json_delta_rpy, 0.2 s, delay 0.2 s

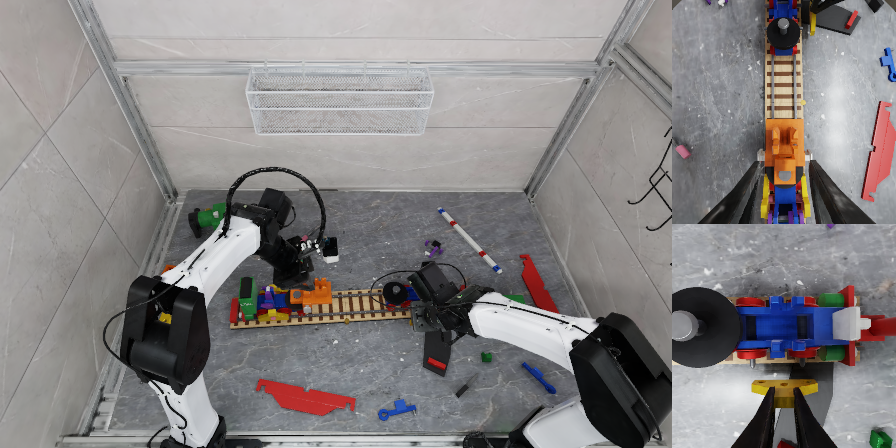R 287 -157 61, 43 0 -90, 6 -100 3, 18. L 334 118 153, 3 -50 -86, -100 -6 0, 46. Camera -120 65 888, 64 -1 -77, 0 -100 1

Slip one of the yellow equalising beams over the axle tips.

{"right": {"position": {"x": 0.0, "y": 0.3, "z": -0.3}, "rotation": {"roll": 0.1, "pitch": 0.2, "yaw": 0.1}, "grip": 0.04}}
